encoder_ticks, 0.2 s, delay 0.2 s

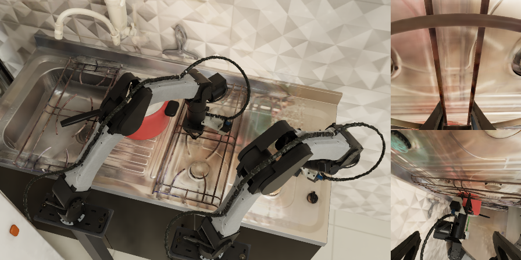R joints -47 109 77 -76 -50 49, 291 -324 174, 42 67 -61, -90 36 -23, 92. L joints -35 138 110 -63 -1 54, 372 -63 50, -1 2 -100, -100 0 1, 32. Camera -329 -245 1112, 55 14 -82, 25 -97 0
1514,3293,2922,1183,1477,2607,92,1646,3621,3301,1330,2042,2668,32

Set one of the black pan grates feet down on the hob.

1514,3293,2922,1183,1477,2607,92,1641,3643,3309,1346,2044,2665,0
